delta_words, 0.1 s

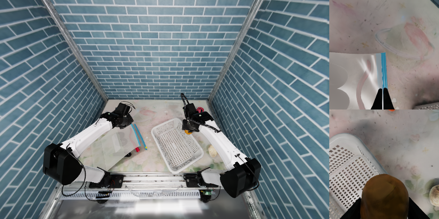R 174 613 351, 7 93 37, 99 -2 -15, 60. L -268 649 414, -3 87 49, 83 -25 49, 3. Camera 801, 0 77 64, 100 -1 0

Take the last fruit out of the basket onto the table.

R right 33 down 1 near 11 ccw 10 tipleft 1 close 41 L left 1 down 26 away 5 tipnear 5 ccw 2 tipleft 10 close 3
